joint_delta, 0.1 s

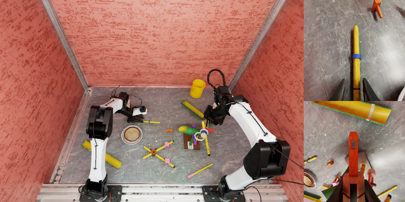R joints 4 91 82 -67 -11 37, 332 -249 170, 22 18 -96, -49 -83 -27, 28. L joints -8 132 95 -47 47 84, 424 121 25, -5 -73 -68, -100 8 -1, 28. Camera -116 61 883, 63 -1 -77, 0 -100 1

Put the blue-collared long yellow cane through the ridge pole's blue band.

R500500500500500500472 L492505482522496489499
